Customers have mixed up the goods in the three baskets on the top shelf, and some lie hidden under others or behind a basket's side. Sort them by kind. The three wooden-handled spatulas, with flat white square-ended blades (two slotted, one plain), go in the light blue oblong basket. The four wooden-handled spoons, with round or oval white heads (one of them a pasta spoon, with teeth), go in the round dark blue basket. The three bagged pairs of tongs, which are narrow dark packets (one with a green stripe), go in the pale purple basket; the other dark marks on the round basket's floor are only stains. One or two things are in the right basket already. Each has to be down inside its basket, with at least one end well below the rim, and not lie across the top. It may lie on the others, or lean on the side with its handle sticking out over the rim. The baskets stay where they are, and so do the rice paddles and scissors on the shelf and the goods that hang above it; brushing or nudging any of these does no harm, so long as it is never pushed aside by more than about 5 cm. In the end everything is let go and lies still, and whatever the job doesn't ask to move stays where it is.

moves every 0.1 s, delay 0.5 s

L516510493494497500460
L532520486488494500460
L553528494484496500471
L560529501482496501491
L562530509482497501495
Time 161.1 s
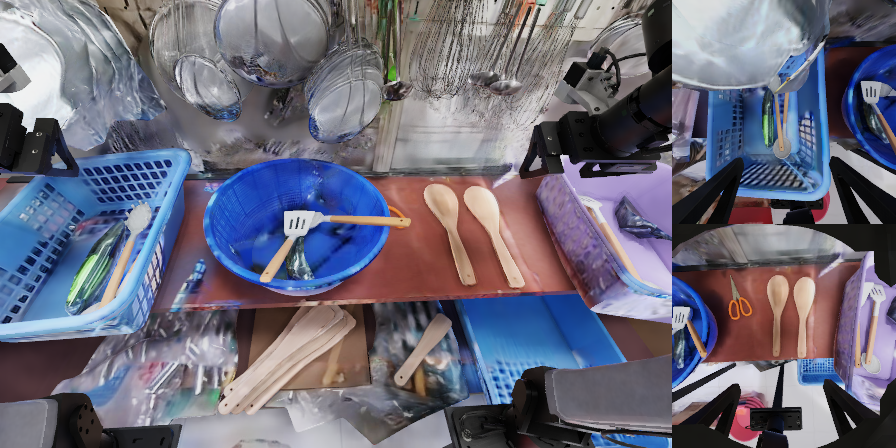C546 R580567343496590543600502505092 L403564333496588548600501506092

L561531514483497501500
L560528511485497502500
L560527508487498502500
L563528504485499500500
L565530500483499499500
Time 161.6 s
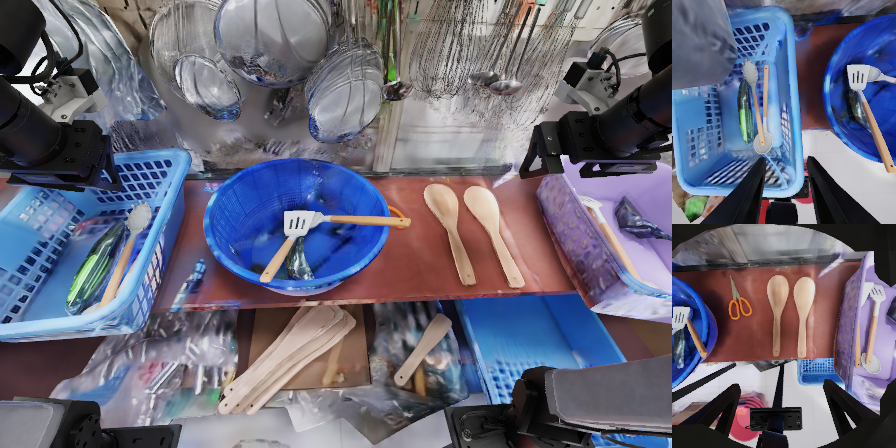C546 R580567343496590543600502505092 L423572334499594535600501500045

L566530499483500500500
L566530495483500501500
L557531498486501502500
L547532502489502503500
L526530501493501501500
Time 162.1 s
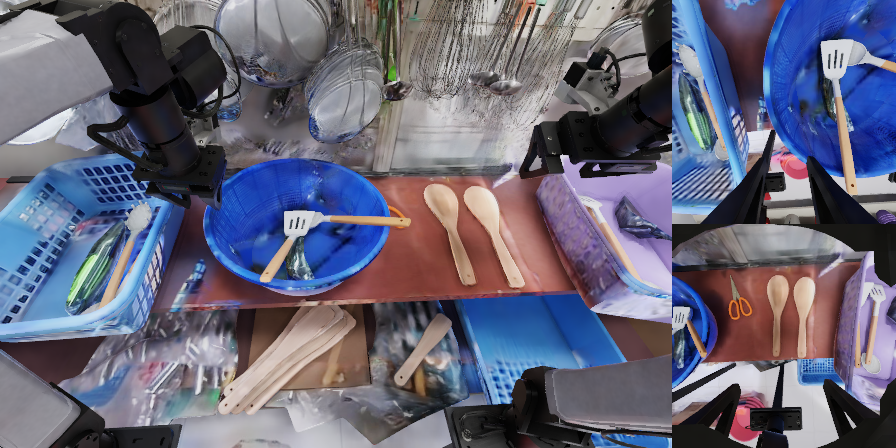C546 R580567343496590543600502505092 L452586340500599517600502494045

L512527500497500499500
L502521495498499499500
L500516494498499500500
L501503496
L501497497
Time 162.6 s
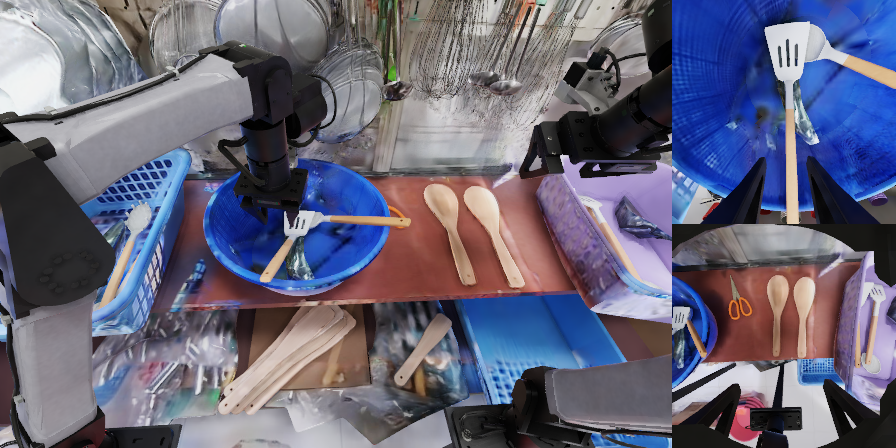C546 R580567343496590543600502505092 L478600344500600504599501488045

L501495496
L500495494
L499495493
L499495493
L499495493
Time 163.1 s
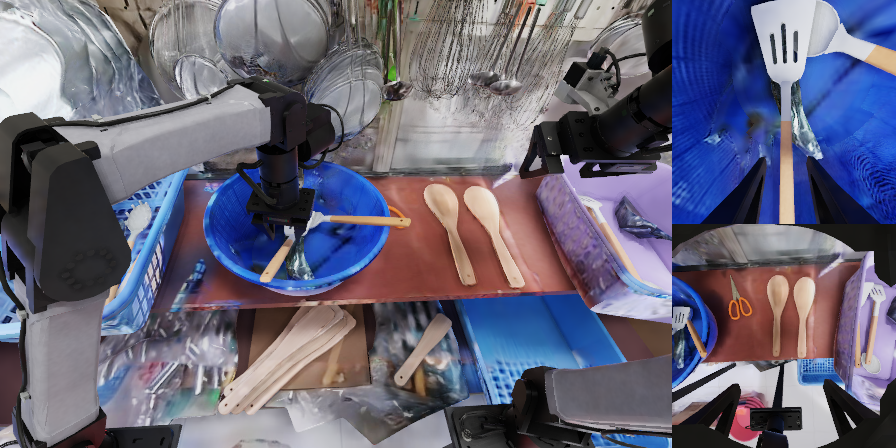C546 R580567343496590543600502505092 L479609344498600501599502489045

L499495493
L499495493
L499495493
L499495494
L499495494
L499495494
L501503496502500498500
L503512499504499497500
L502517498504499498500
L504515500504499498500
L504511500503500498500
L503509500503500498500
L501504499502500499500
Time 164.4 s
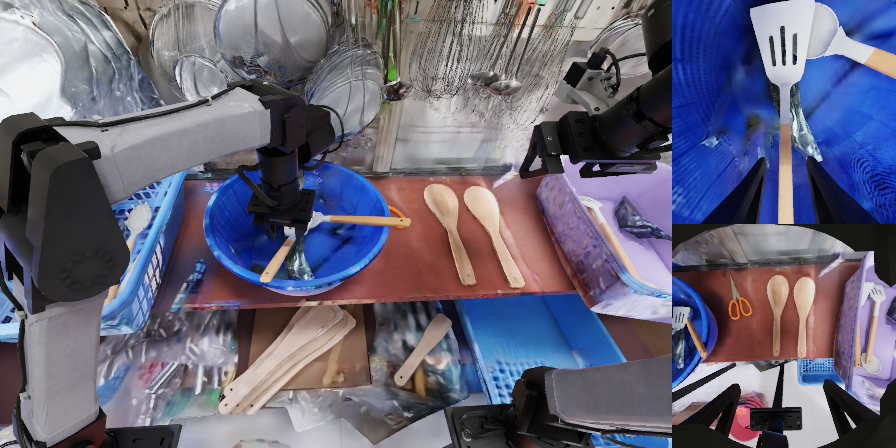C546 R580567343496590543600502505092 L479611344498600501599502489045

L500501498
L502497499
L502497500500500499500
L502495499500500499460
L501495499500500499460
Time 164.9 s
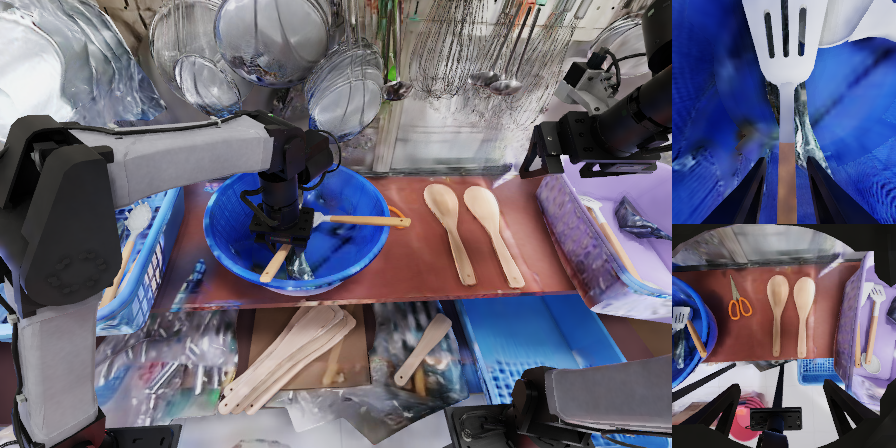C546 R580567343496590543600502505092 L478620343498600502600502490045

L501495499500500499478
L501495499500500499488
L501495499500500500487
L501495499500500500487
L496479491499500501490
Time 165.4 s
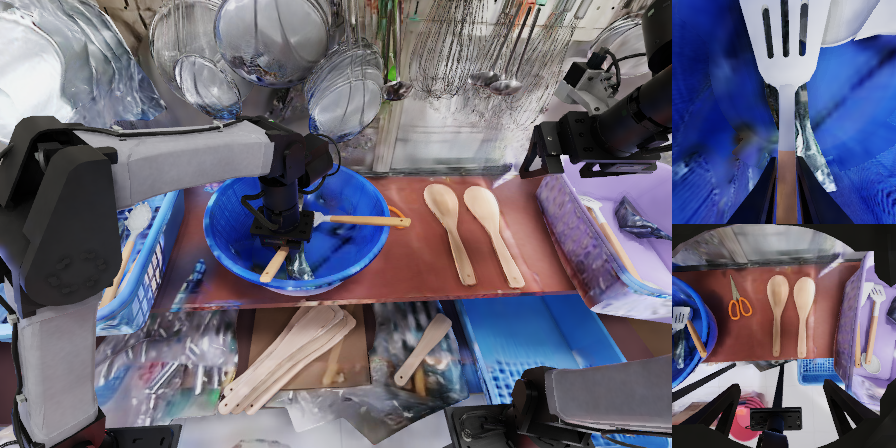C546 R580567343496590543600502505092 L479621343499600502600501490018

L491462484497500503490
L487445478497500503490
L484432474497500503490
L486431476499500501490
L489435479500501500490
L490458482
L491477483497501502490
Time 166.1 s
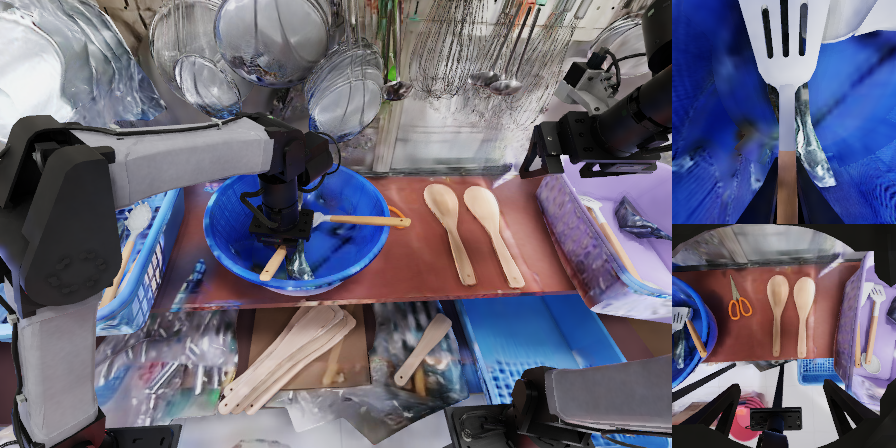C546 R580567343496590543600502505092 L478618343498600501600502491014

L494497488496500503490
L499507495497500502490
L500506496
L500506496
L500504497
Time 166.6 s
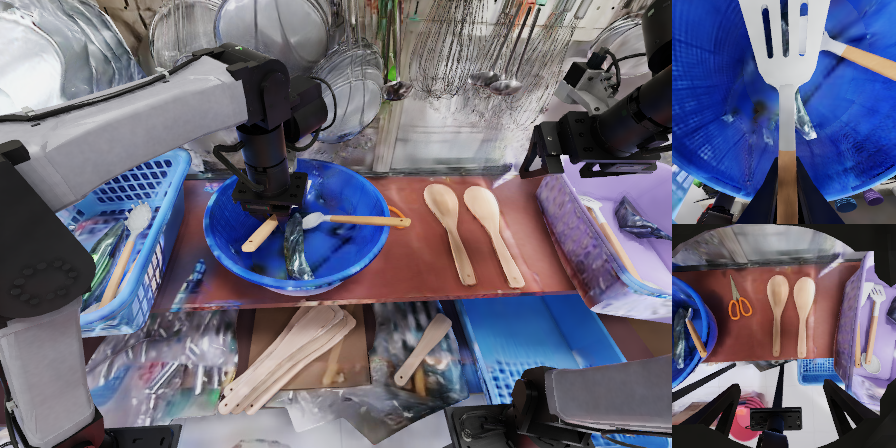C546 R580567343496590543600502505092 L477597340501600505600499491014

L501504497
L501504497
L501504497
L501504497
L501504497
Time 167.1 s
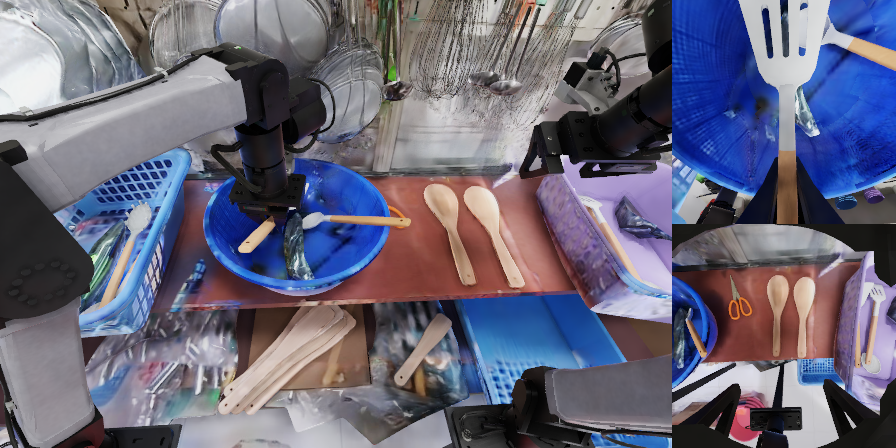C546 R580567343496590543600502505092 L476598339500600504600500491014

L501504497
L500503498
L500502499
hold
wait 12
L480480496507505503490
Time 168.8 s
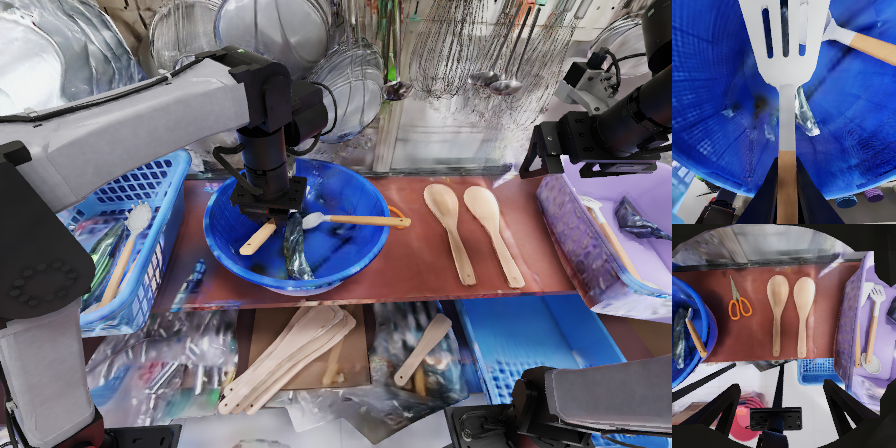C546 R580567343496590543600502505092 L476598339500600503600501491014

L460461493514509507490
L440446481519514508490
L427434471521517508490
L419438465520519509490
L416450465517520512490
R484509506497503499474 L417467470514522514490
R468518513495506499474 L419475475513524515490
R446518517495505499486 L426482486515525512490
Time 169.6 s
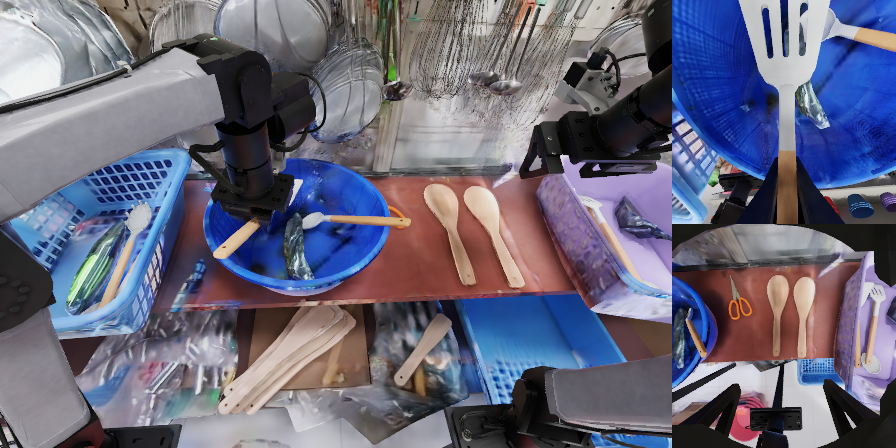C546 R580567343496590543600502505092 L469591335497599511598504483014

R437513519496506500500 L434484494518527510490
R433511517497506500500 L438492503518526511490
R432510515497506500500 L443495513519526511490
R432512513497505500500 L440504525518523514490
R431515511497504500500 L435508533519520517490
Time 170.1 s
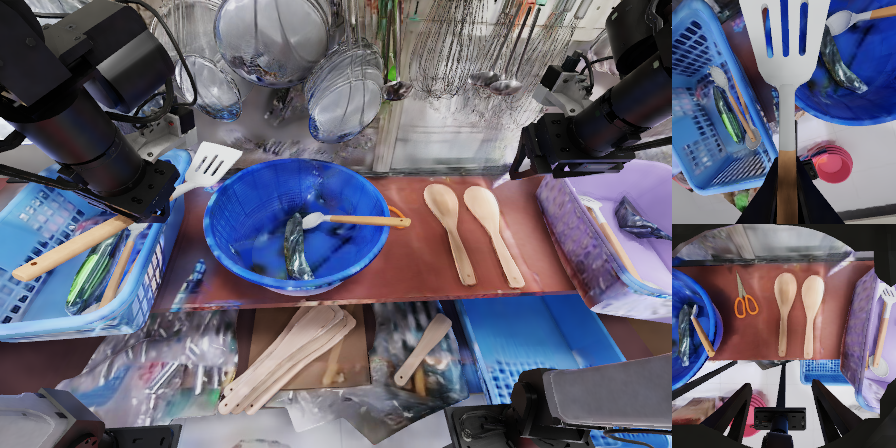C546 R569571346494592538600503509067 L435573322495594533592517464014

R432519509496504500500 L432521543517515516490
R432521507496504500500 L430529550516511516490
R432523505496503501500 L434533557517505514490
R431526503496502502500 L436535561518500512490
R431524500495501504500 L440533562521490509490
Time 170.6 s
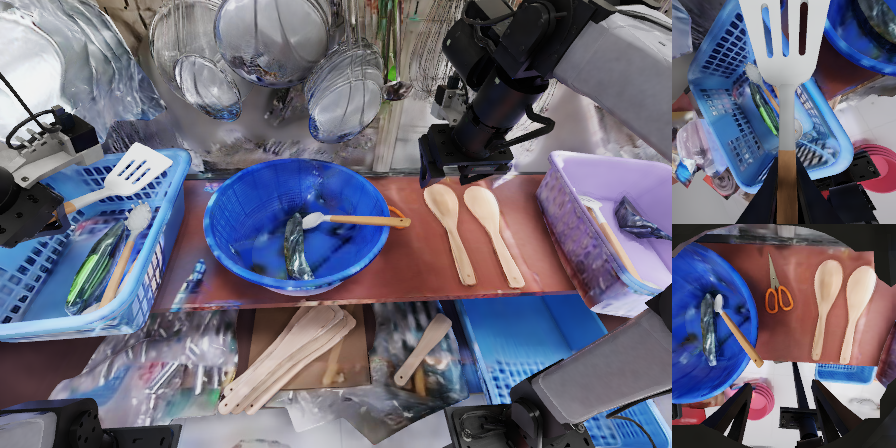C546 R540579350493596528599503515066 L409576320491590542585529455014

R431521498495500506500 L439531562524481507490
R433526498495500505500 L445530558527474502490
R435533498495500503500 L447530554529468498490
R444543500496500501500 L458523545532469493490
R453550502496500499500 L467516539534471490490
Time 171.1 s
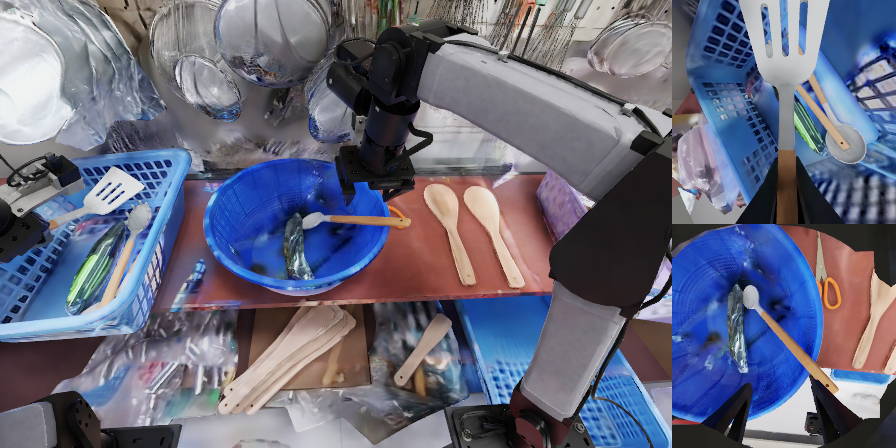C546 R511591351492598519598504519066 L385598332484588544582537456014

R474546500496501498500 L474510528533475491490
R487539501 L478507522530479492490
R498526498498502499500 L482505517525485496490
R502520496498502499500 L485504514520489499490
R500507498 L488500511516494501490
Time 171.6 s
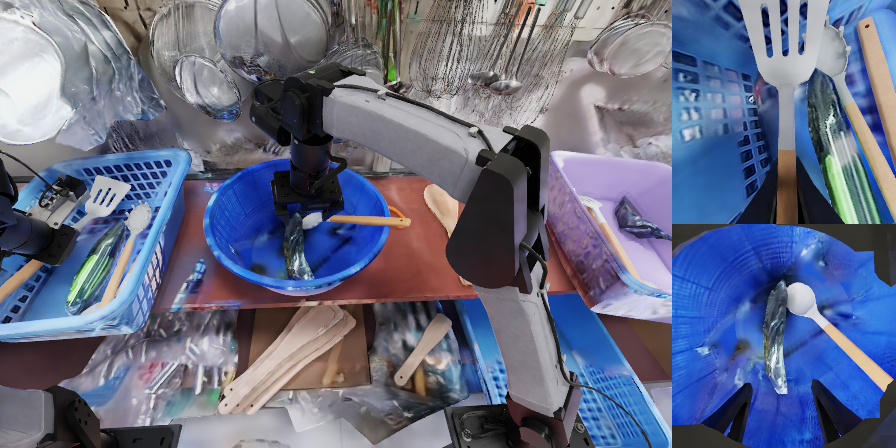C546 R485606351490599512597507523066 L373621346477583551594533488014

R501504498 L490499509512496502490
R501500498 L494495507509498502490
R501499497 L496494504506499502490
R502499496 L496495503504499503519
R502499496 L496495502504500503519
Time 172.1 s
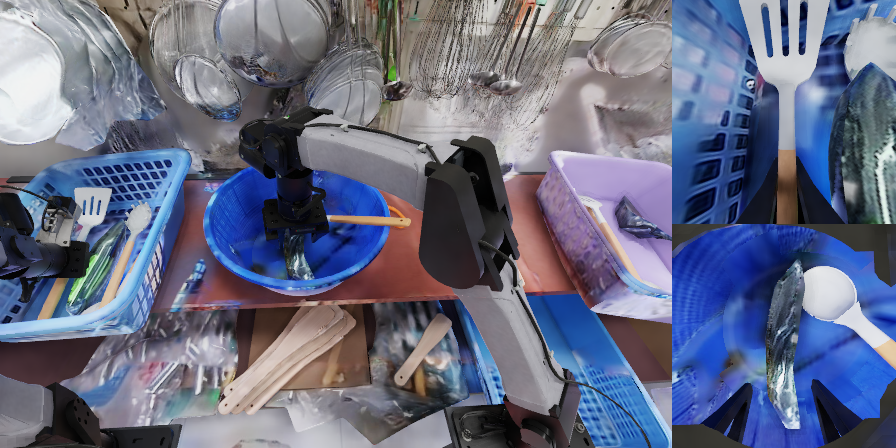C546 R482620351493599509597505523066 L370633348474577559597521515014

R502499496 L496495502504499503516
R503499496 L497497500503500502500
R503499496 L498498500503500502500
R503499496 L498498500503500502500
R503499496 L504481492500499498500
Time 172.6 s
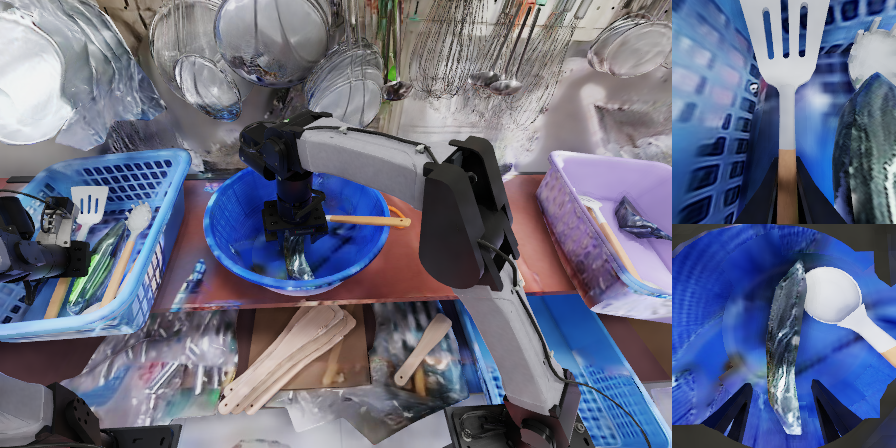C546 R481621351492599509597505523066 L369633349473574562596520518023

R503499496 L510465484497498494500
R502498497 L522448480494495493500
R501497498 L528435482495493494500
R501496498 L546445487496495493500
R501496498 L558463485494496490500
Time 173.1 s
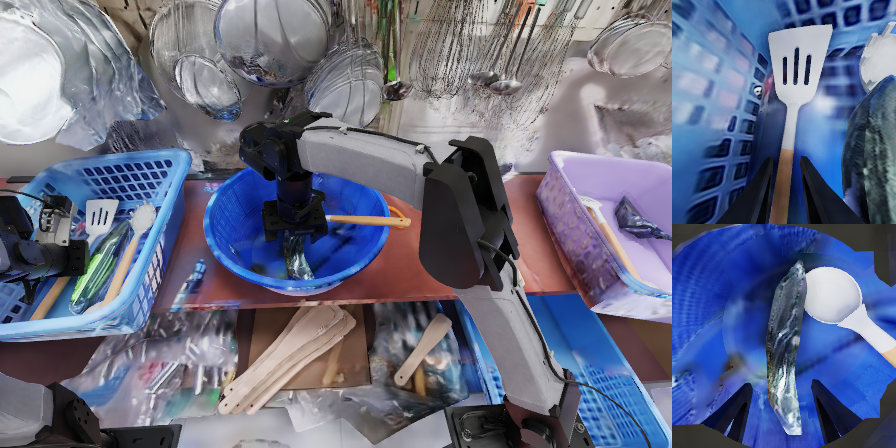C546 R481621351492599509597505523066 L369633349473574562596520518031

R501496498 L559484488494499490500
R501496498 L553492494496501492500
R501496498 L527506503500499496500
R501496498 L505515511503497499500
R500496499 L493518510503495501500
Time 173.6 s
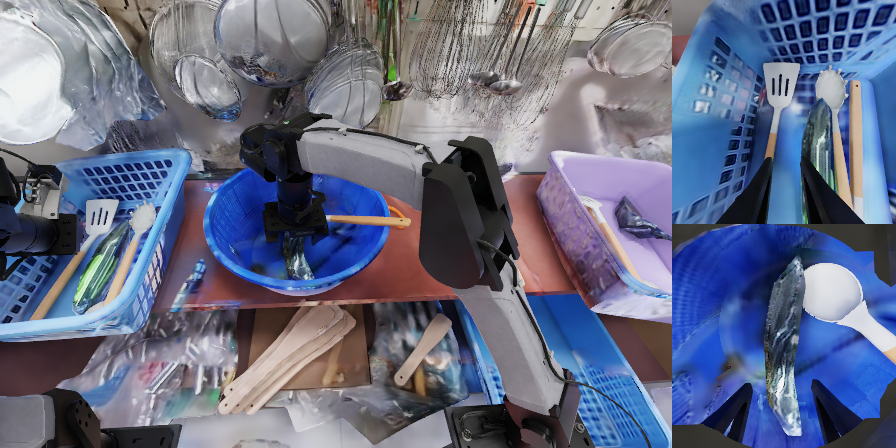C546 R482621351493599509598505522066 L381614347479578559597513518032

R500496500 L491519507502496502500
R500496499 L491506507504497503500
R500496499 L490496509507497504500
R500496499 L491494509507498504500
R500496499 L492495508506498503500
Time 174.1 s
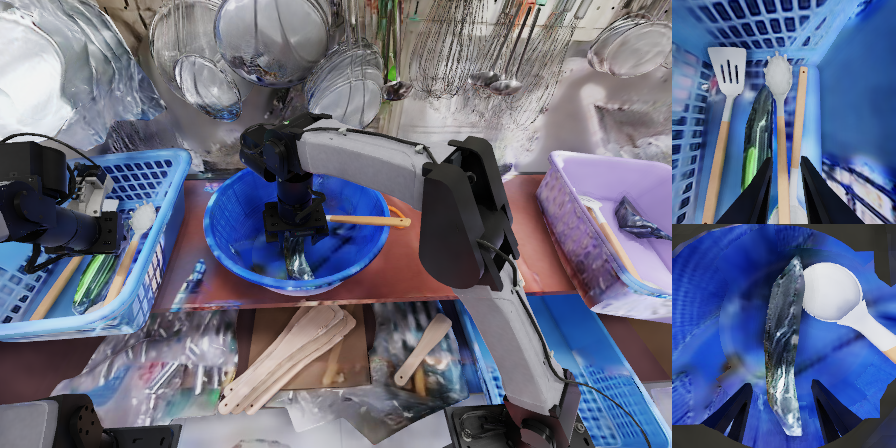C546 R482621351493599509598505521066 L399616345490584553599504513032

R500496500 L492496506506498503500
R500496500 L492496506505498503500
R500496499 L493496506505498503500
R500496500 L493496506505498503500
R500496499 L492496506505498503500
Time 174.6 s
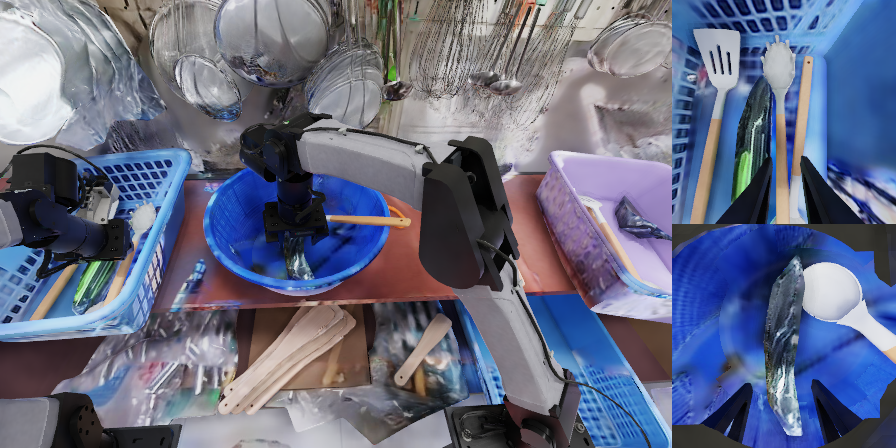C546 R482621351493599509598505521066 L399620345490586551599503514032

R500496499 L492496506505498503500
R500496500 L492496506505498503500
R500496500 L493495506505498503500
R500496500 L493495506505498503500
R500496499 L492496506505498503500
R495515503501499501500 L488502518509500505495
R491533506502499502500 L484508530513501508495
R492542505 L483514532513502508500
R492543505 L483514530513502509500
R492537505502498501500 L484509526512502508500
R493534504 L485508523511501508500
R496530502500498499500 L487508518509501506500
R498529499498498498500 L488508514507500506500
R500520498498498497500 L489504509506500505500
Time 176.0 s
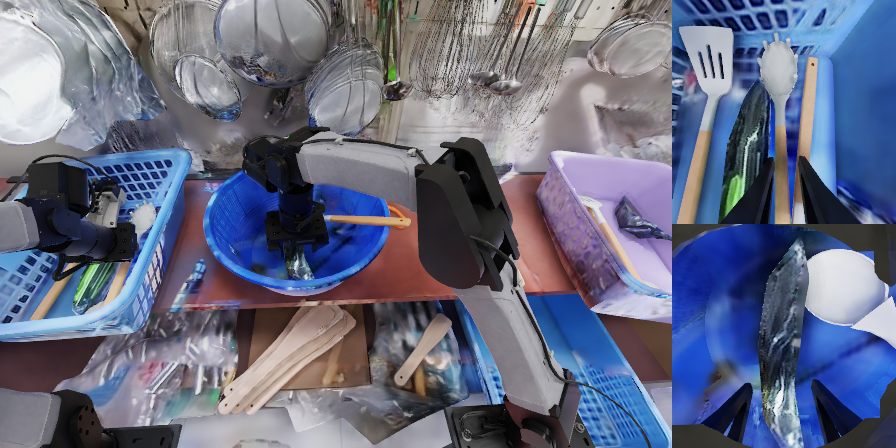C546 R482628350493599509598505521066 L398627350490584553599504513027

R501512497497499497500 L490502506505500505500
R501511497497499497460 L491500504504500504500
R501512498498499497460 L491500503503500504500
R500512498498499497460 L491500501503500504500
R500512498498499497466 L491499501503500504500
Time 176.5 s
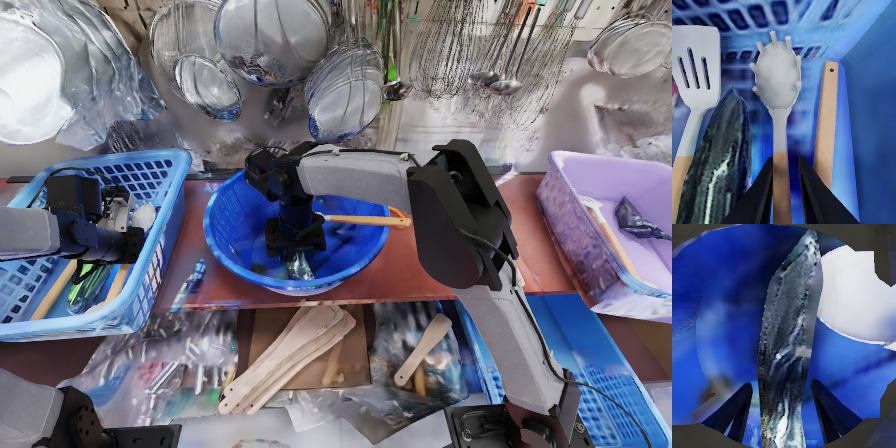C546 R480633352491599511598507521066 L396634355489582556599505512027

R501512498498499497467 L491500501503500504500
R501511499498499497467 L491500501503500504500
R506495499498498497490 L495500499501499502500
R511479500498497497490 L499500497499499499500
R517462501498496496490 L499500497
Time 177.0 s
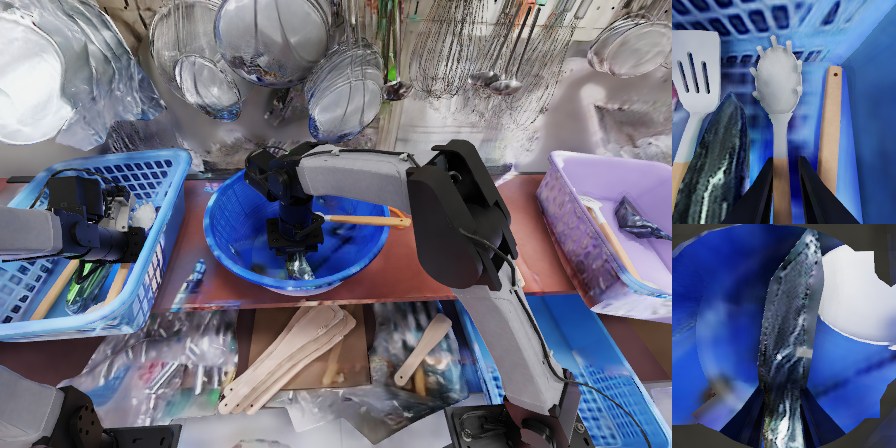C546 R480633352490599511597507521034 L396634356488581558599506512027

R522449501498496496490 L499500497
R520441506500497499490 L497500497
R518437511502498501490 L497500497
R514453508502498501490 L497500497
R512471502 L497500497
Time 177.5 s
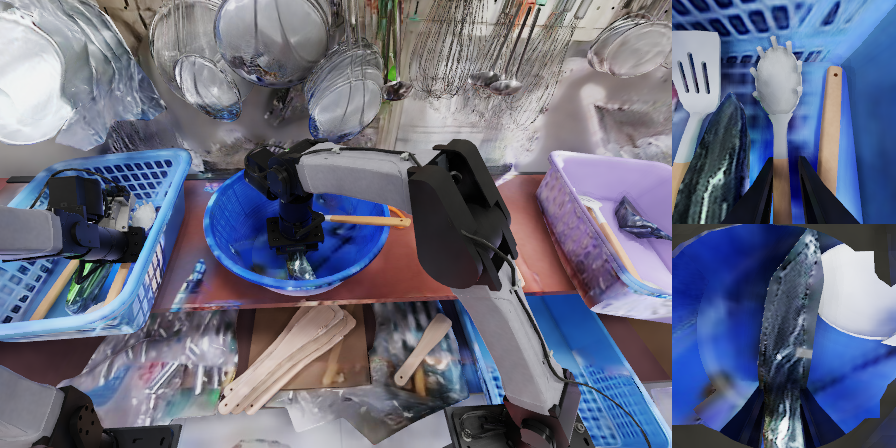C546 R481631351491599509597506522034 L396634356488581558599506512027

R509495495497499497490 L497500497
R505509494496501496490 L497500497
R503508496497501497490 L498500497
R503507498498501498490 L497500497
R504507499498501498490 L497500497
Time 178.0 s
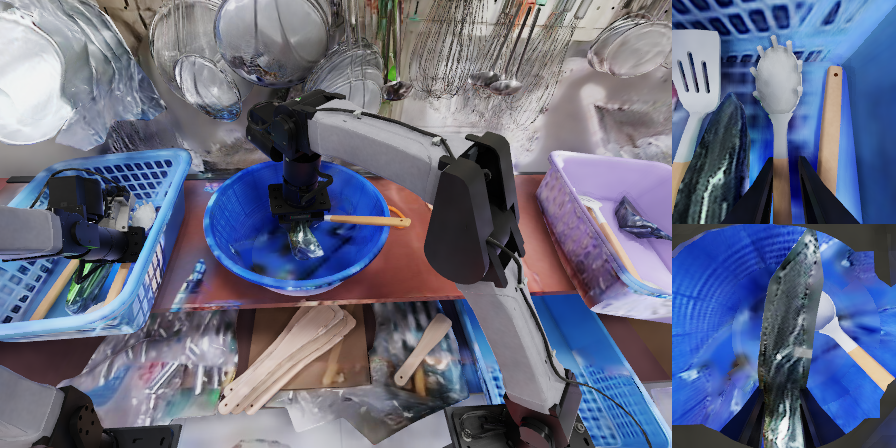C546 R483613355489599512597508523034 L396634356488581558599505513027

R504507499498500497490 L497500497
R504507499498500497490 L497500497
R504507499498500497490 L497500497
R504507499498500498490 L498500497
R503507499498500498490 L498500497
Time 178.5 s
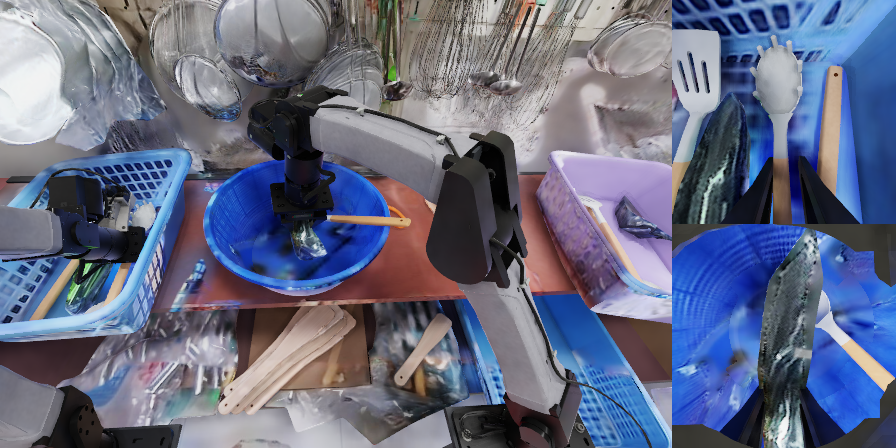C546 R484613354491599511597507522034 L396634356488581558599505513027

R503507499498500498490 L498500497
R503507499498500498490 L498500497
R503507499498500498490 L498500497
R504507499498500498490 L498500497
R503507499498500498490 L498500497
R503507499498500498490 L498500498
R503507499498500497490 L498499498
R503507499498500497490 L498499499
R502507499 L498499499
R501506500 L498499499
R500505500 L498499499
R500505501 L498499499
R500505501 L498499499
R500505502
R500505501
R500505501
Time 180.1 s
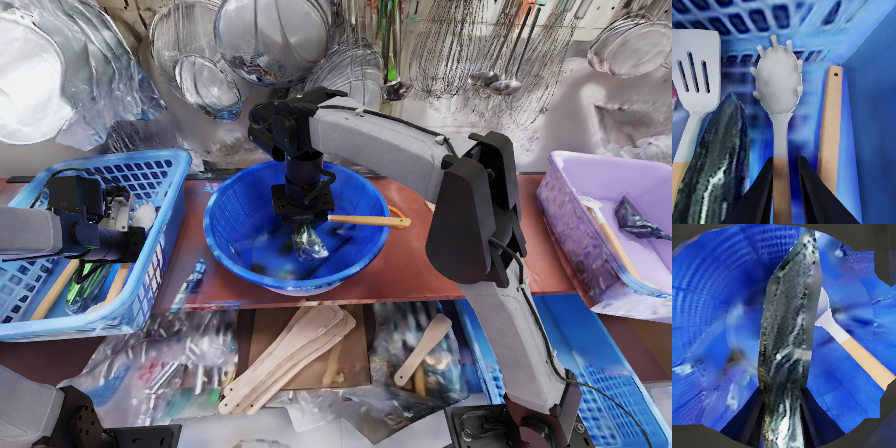C546 R485613353492599509597506522034 L396634356488581557599505513027

R500505501
R500505501
R500505501
R500504501
R500503501
R500502501
R499502501
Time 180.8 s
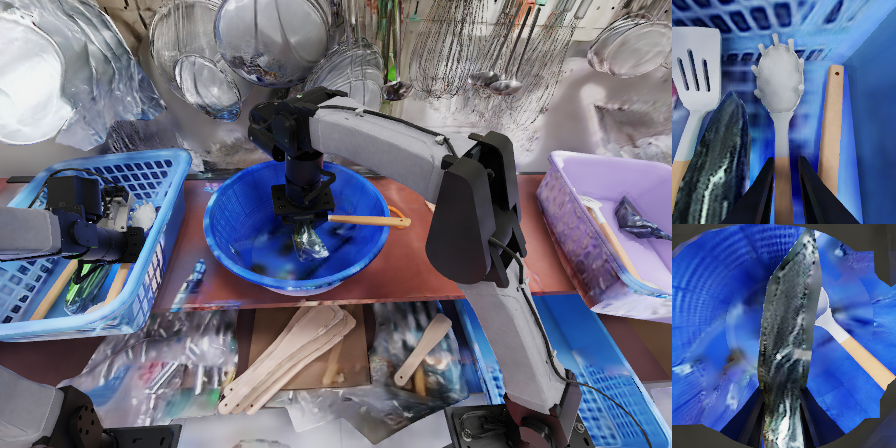C546 R485613353492599509597506522034 L396634356489581557599505513027

R499502501
R499502501
R500502501
R500502501
R500502501
R499502501
R499502501
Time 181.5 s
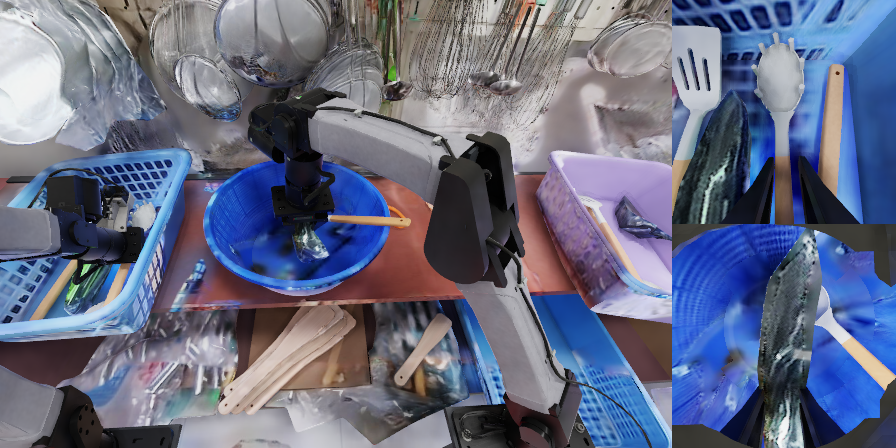C546 R485614353493599509597505522034 L396634356489581557599505513027

R501502501 L500500499500500500473
R503502500499500499490 L501500499500500501473
R520479493498499497490 L499488496500503500487
R535455486497499495490 L497475493499506499487
R553443480497498495490 L491460486499506499487
R564432478499497497490 L486446486500506499490
R574433477502496500490 L481435494506505500490
R578445476502496500490 L477432500509504502490
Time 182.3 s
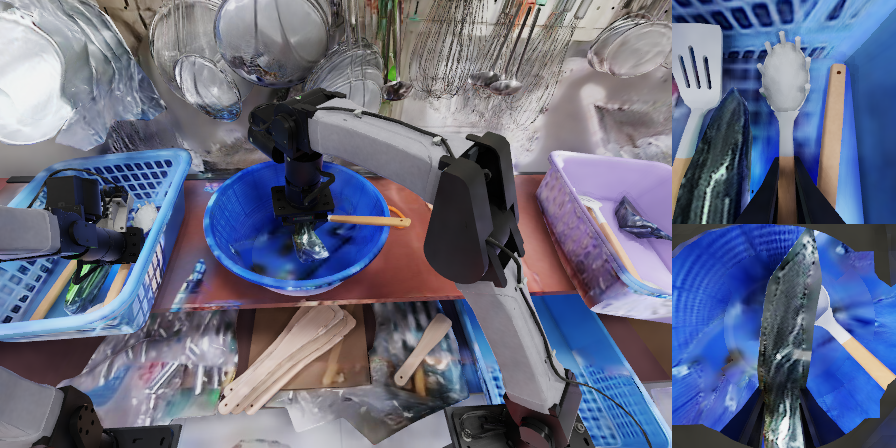C546 R485614353493599508597505522033 L396634355488582556599505514015

R580462479501496499490 L487453505508504501489
R579473484501495499490 L498474507506506500490
R579481488501495499490 L506496507503506499490
R579484490501494500490 L505503508502504498490
R578486492502494500490 L504501510503503499490
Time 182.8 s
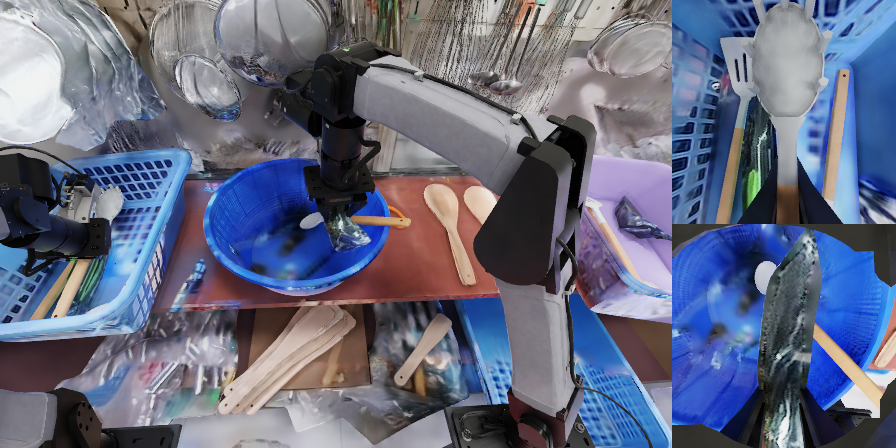C546 R504597346496600506598502521033 L387619348486584553599506516012

R577489493502493501490 L504501511504503499490
R575492496504492501490 L503501511504503499490
R573494500505491501490 L503501511504503499490
R572495506507491501490 L503501511504503499490
R572495514510491500490 L503501511504503499490
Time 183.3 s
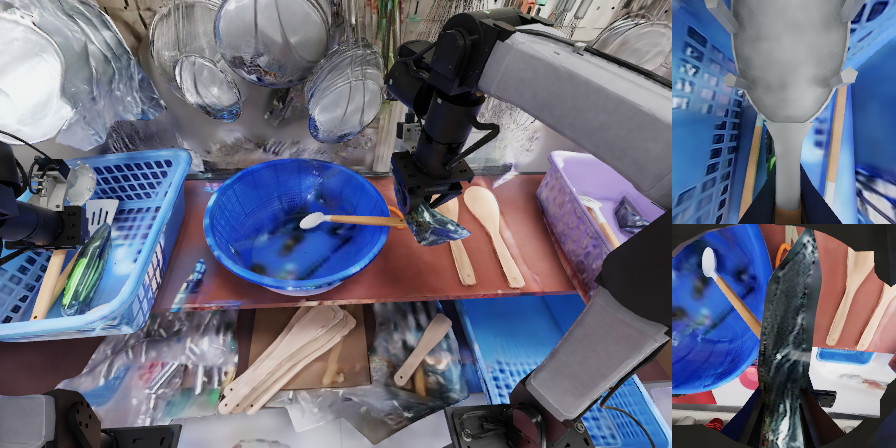C546 R537587343497600507598501518033 L384612346486583554598506516012

R574497519511492500490 L503501511504503499490
R575498524511492499490 L503500511504503499490
R577500524510492498490 L502497511505503500490
R578502526510492498490 L501495509504502501490
R579504524510493497490 L500495508504501501490
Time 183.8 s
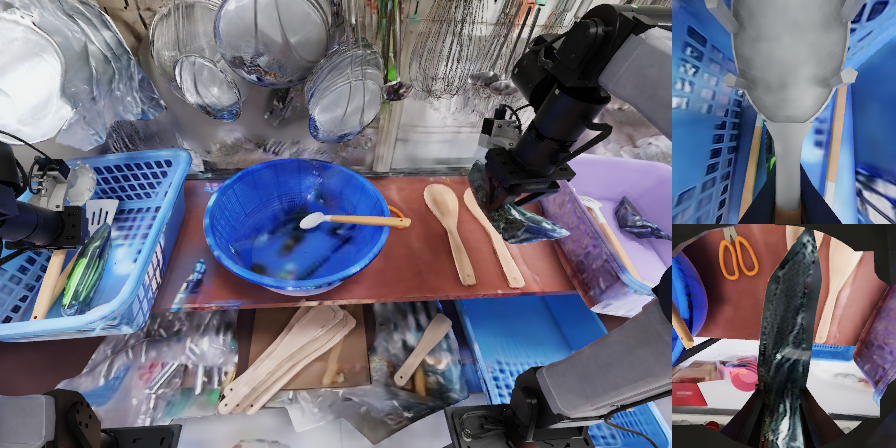C546 R570585343497600509599502515033 L384613346486583554599506516012

R580504522511494497490 L499495507504501501490
R580506521511494497490 L499495507504501501490
R581508520510495496490 L499495507503501501490
R581512519510495496490 L500495507503501501490
R580515518510495496490 L499495507503501501490
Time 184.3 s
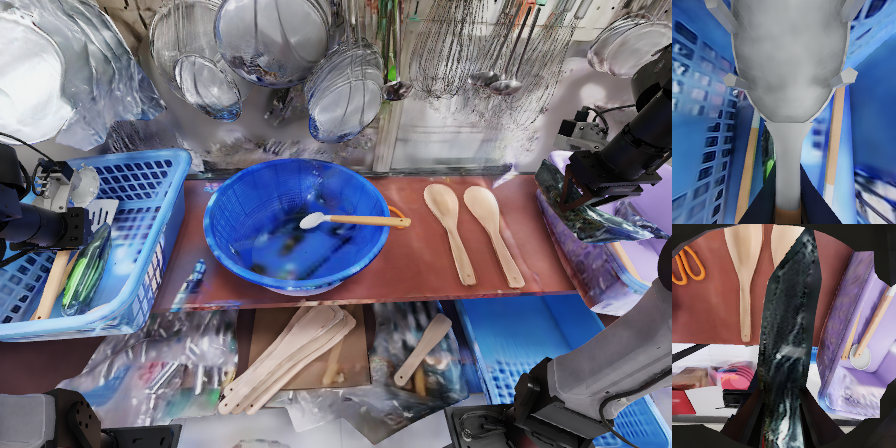C546 R603587346497599513599502511033 L385614347488583554599504515012

R580521515510496495490 L499495507503501501490
R580525514510497495490 L499495507503501501490
R578533512511497494490 L499495507503501501490
R577538511511497493490 L499495507503501501490
R562555505509497495490 L499495507503501501490
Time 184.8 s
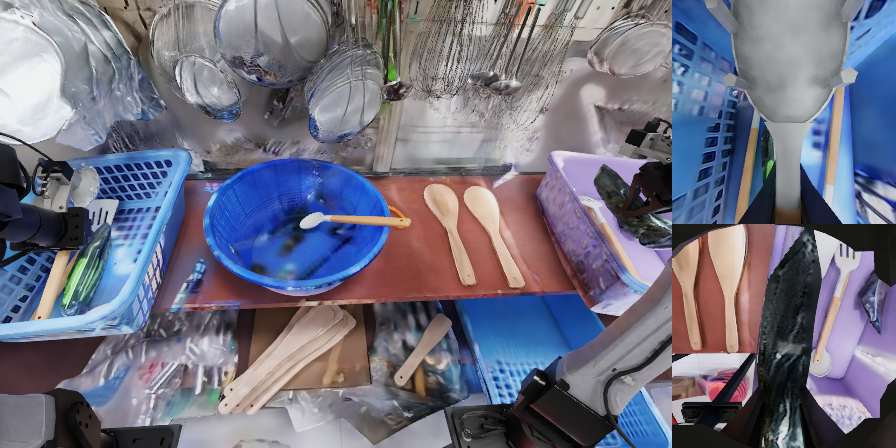C546 R636593348498598518600501509033 L385614347488583554599504515012

R551567501508497496490 L499495507503501501490
R533567501506497497490 L499495506503501501490
R522564501505497498490 L499495505
R514549505505497497490 L500496503
R511537506505497497490 L500497502
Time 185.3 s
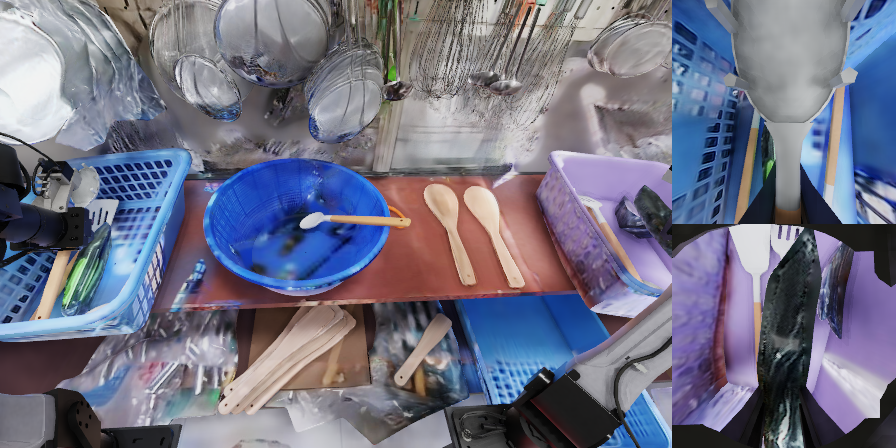C546 R668611348500597524600499505033 L385614347488583555599504515012

R508526505505498497490 L500497502
R506528503504498498490 L500497502
R506519505504499498490 L500497501
R507512508504500498490 L500497501
R507512508504500498520 L500497501
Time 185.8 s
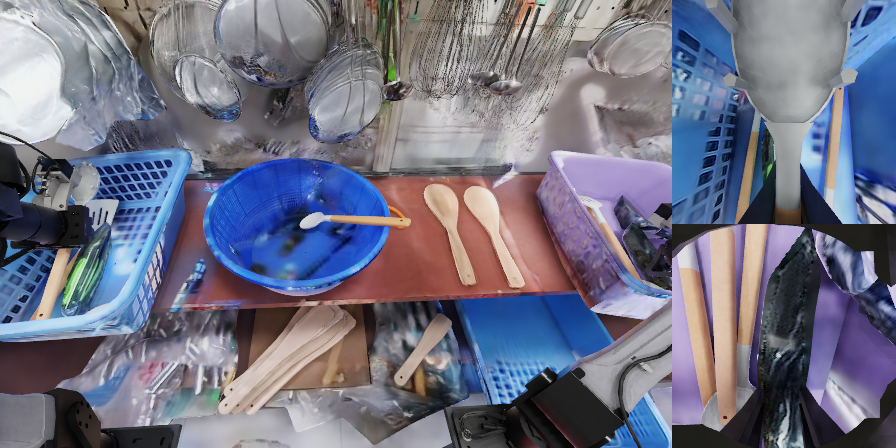C546 R673632345497597524600501505033 L385613348488582556599504515012

R507512508503500498520 L500497501
R507512508503500498517 L500498501
R504512505 L500498501
R503511504 L500497501
R503511504 L500498501
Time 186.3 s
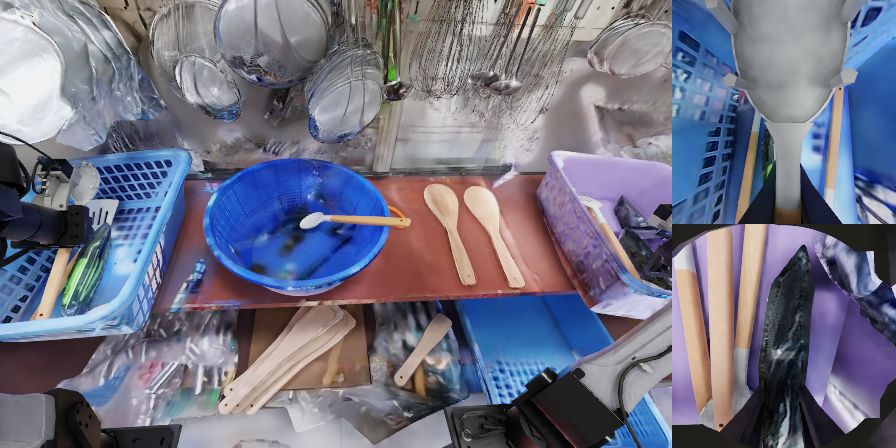C546 R673633345498597526600500505034 L385613348488582556599504515012

R496487495500499502500 L500498501
R490463487498499504500 L500498501
R480450499496501503500 L500498501
R472442512495502501500 L500498501
R451454521494502503490 L500498501
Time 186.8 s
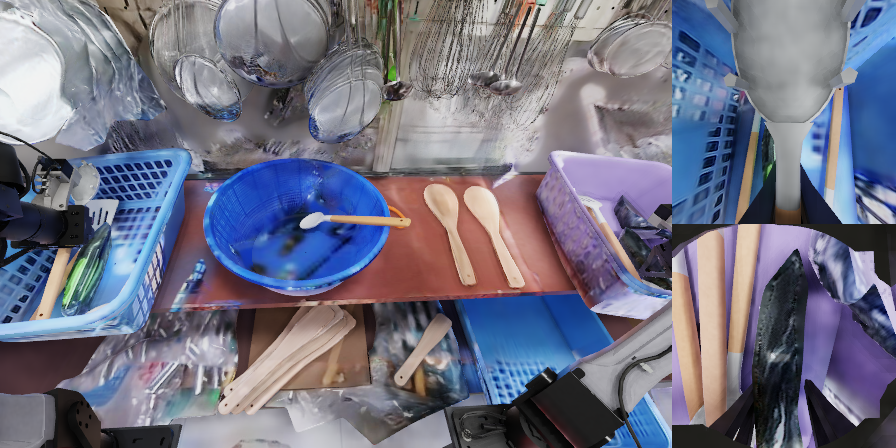C546 R674633346500596527600498505051 L385613348488582556599504515012

R431464529493499506490 L500498501
R435465533497498503495 L500498501
R450466533500498500500 L500498501
R477485521502501497500 L500498501
R497502513503502495500 L500498501
R505507505503503495500 L500498501
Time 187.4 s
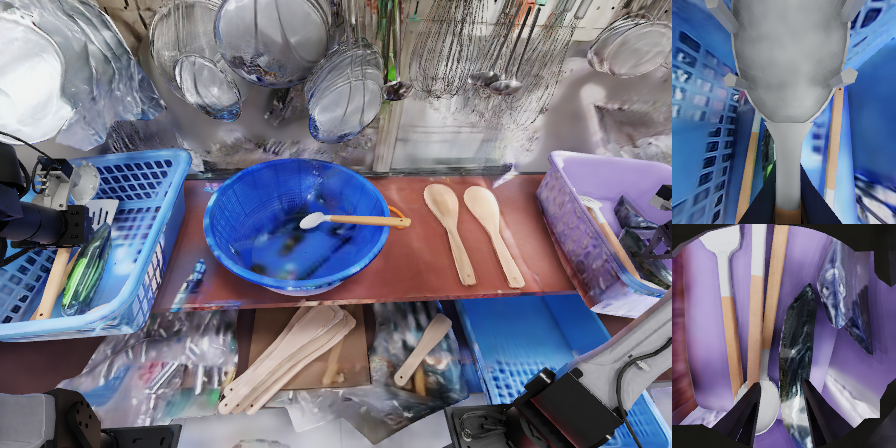C546 R666622351497597522600502505045 L385613348488582556599504515012

R507506503503502496500 L500498501
R508497504504501495500 L500498501
R508492505504501495500 L500498501
R506492503503501495500
R506492503503501496500
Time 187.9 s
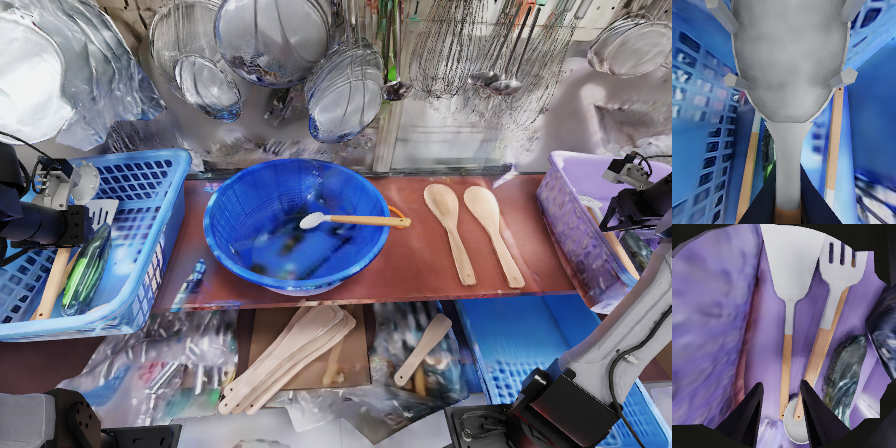C546 R649619362492598520599507510042 L385613348488582556599505514012

R506492502503501496500
R505492502503501496500
R505492502503501496500
R505491502503501496500
R505491502503501496500
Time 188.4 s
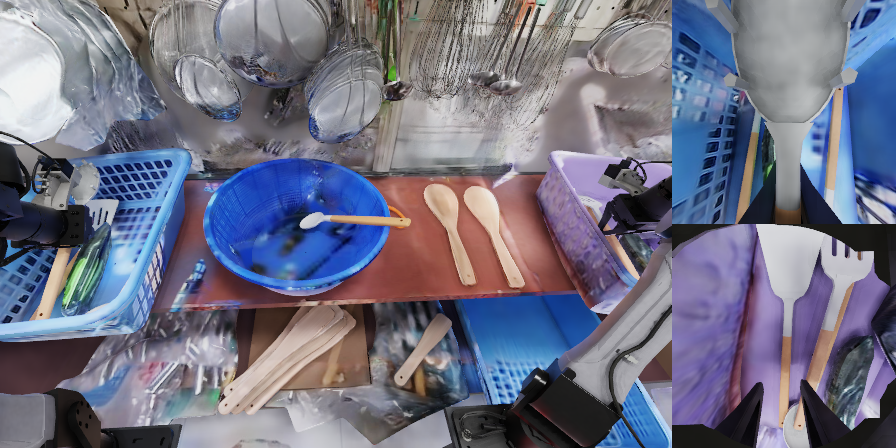C546 R649621362492598520599506509042 L385613349488582556599505514012

R505491502503501496500
R505491502503501496500
R505491502503501496500
R505491502503500496500
R505490502503500496500
R505490502502500496500
R504492501502500497500
R503493501501500497500
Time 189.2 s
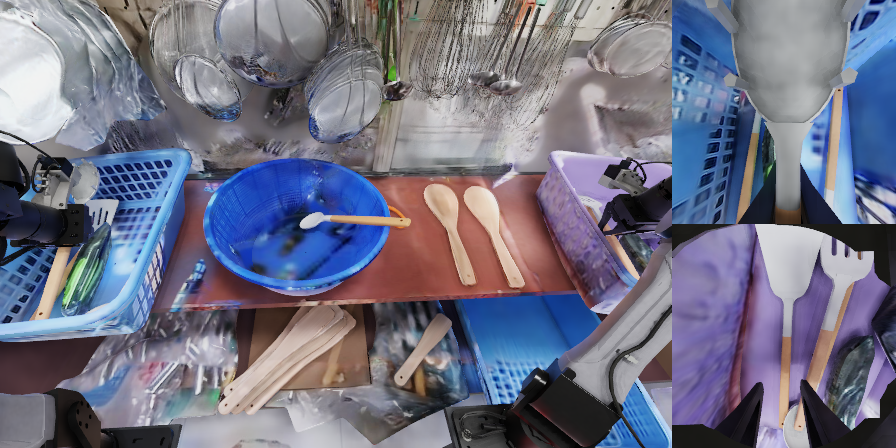C546 R649621362492598520599506509042 L385613349488581557599505514012

R503493501502500497500
R508503509504504495500 L504503508504509509490
R512513517506507492500 L508507517507518518490
R511524517505507493500 L518506516509527522490
R509530515504506494500 L524504509508530523490
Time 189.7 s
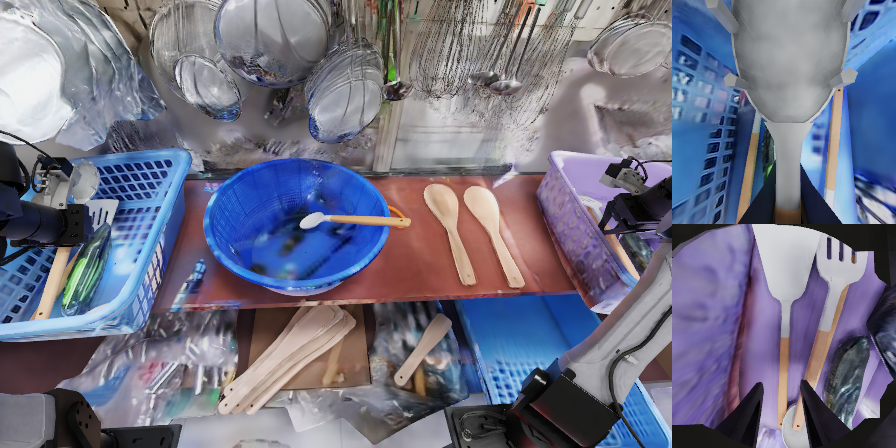C546 R650621363494598521600504509042 L385613349488581557599505514012

R504532513502503496500 L531497492503529521490
R500536510500501499500 L538490480498527520490
R499530508 L542470477495520517490
R499527505498499501500 L541459474491512515490
R497521503498499502500 L538458473484500508490
R495514503498499503500 L534459472480490502490
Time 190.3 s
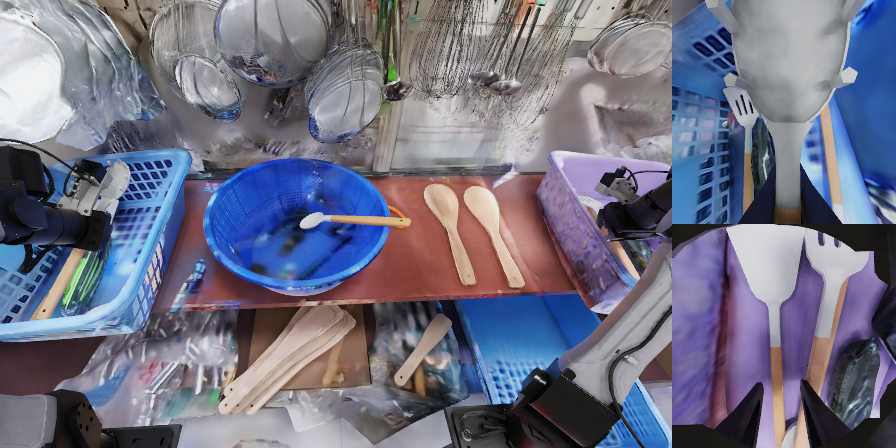C546 R652629364499597523600501501042 L391615353491576565597522488012

R495512503498499502460 L537471470475481498490
R496512503498499502460 L539484467470475496490
R496512503498499502480 L545501468466470495490
R499513501 L545508467465467495490
R499513501 L549521466463465493490
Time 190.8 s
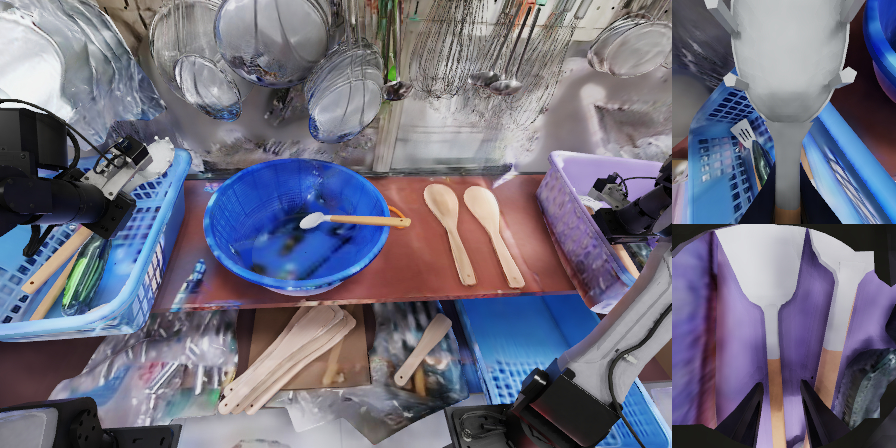C546 R652633366500597524600500501042 L412594351496572570584540464012

R499513500 L553529466462465492490
R499514500 L550542467461465494490
R499513500 L548550468461467494490
R499513501 L542561469461469496490
R499513501 L538568470462471497490
